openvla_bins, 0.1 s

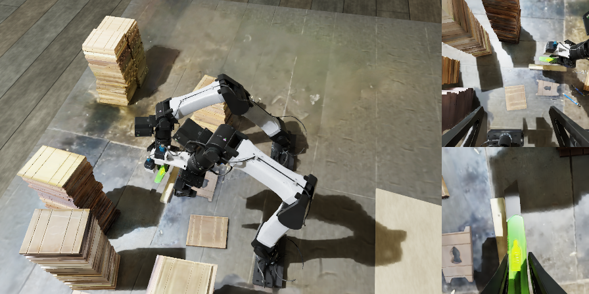R -219 79 1361, -9 85 52, -93 -25 25, 30. L -110 93 1032, -49 46 74, 20 -77 61, 95. Camera 1193, 0 -62 -79

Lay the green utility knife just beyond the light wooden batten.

119 134 137 128 125 130 0 128 128 128 128 128 128 255
